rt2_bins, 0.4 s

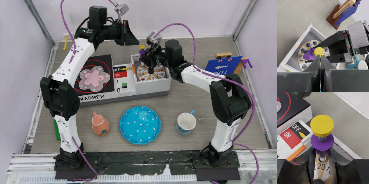R 449 1 193, 60 77 -22, 79 -62 0, 20. L 451 30 298, 38 -85 -36, -70 -52 48, 0. Camera -193 7 938, 51 2 -86, -1 -100 -3

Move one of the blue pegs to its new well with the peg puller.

0 128 128 128 128 128 128 255 132 121 119 128 128 128 255
